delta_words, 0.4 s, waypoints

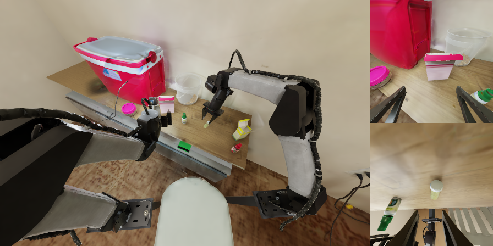R 131 453 348, -29 92 -25, 74 5 -67, 43. L -122 403 361, -1 27 96, 100 2 1, 93. Camera 511, 2 81 58, 100 -3 0

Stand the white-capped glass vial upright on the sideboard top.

R right 10 up 2 near 5 tipnear 1 tipright 3 close 1 L down 1 tipaway 0 close 1
